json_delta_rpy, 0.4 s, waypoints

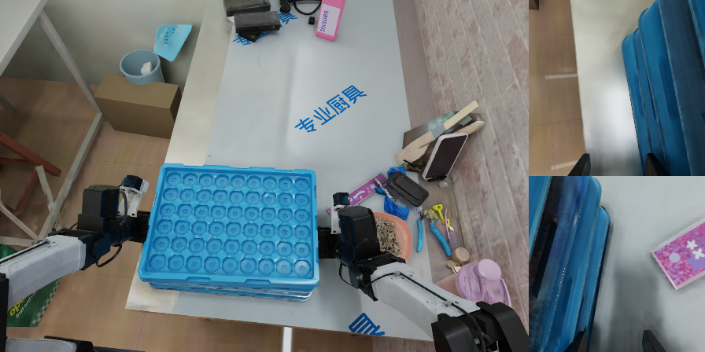R 335 -172 27, 54 30 -79, 18 -96 -24, 42. L 332 253 24, 53 -28 -80, -15 -96 24, 43. Camera 48 -32 826, 48 2 -88, 9 -100 2

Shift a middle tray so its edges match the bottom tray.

{"right": {"position": {"x": 1.7, "y": 4.1, "z": -1.7}, "rotation": {"roll": 0.5, "pitch": 0.4, "yaw": -0.1}, "grip": 0.46}, "left": {"position": {"x": 0.7, "y": -4.6, "z": 1.9}, "rotation": {"roll": -1.0, "pitch": -0.7, "yaw": -0.8}, "grip": 0.46}}
